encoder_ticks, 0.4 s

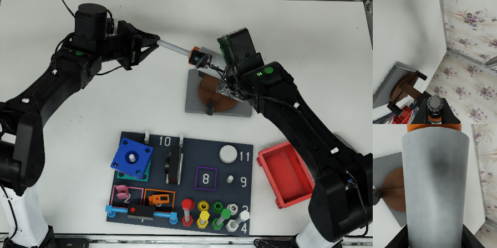R joints 27 102 83 -41 12 -47, 414 -140 158, 55 4 -84, 79 -36 50, 57. L joints -15 119 85 -2 39 -86, 499 56 154, 45 -77 -45, 50 -20 84, 13. Camera -23 -23 990, 34 0 -94, 1 -100 1
2350,3208,2990,1586,2185,1512,57,1876,3398,3013,2021,2489,1075,13

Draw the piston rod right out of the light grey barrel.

2350,3208,2990,1586,2185,1512,16,1924,3414,3051,1980,2536,1123,0
